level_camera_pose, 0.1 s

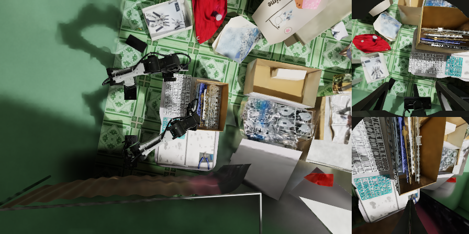R 186 1731 -46, 46 88 8, 88 -44 -15, 0. L 75 1668 246, 48 88 1, 1 0 -100, 94. Camera 1985, 5 100 -1, 100 -5 0
R547933239546588508588456485000 L519917312548588501501500400094

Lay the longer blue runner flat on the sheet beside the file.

R548941240518598513598484489000 L519917311
